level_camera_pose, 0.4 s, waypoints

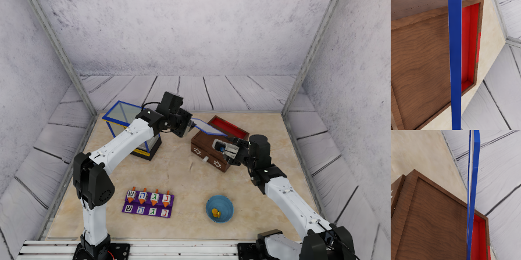R 118 657 490, -52 36 77, 38 -71 59, 45. L -10 635 574, 57 66 49, 41 -74 53, 3. Camera 879, 0 76 65, 100 0 0
R530664373448536577538429559045 L497659393557566549541426553003

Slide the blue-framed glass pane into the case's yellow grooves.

R530660374448531580539426554046 L498654390561564547539425553000
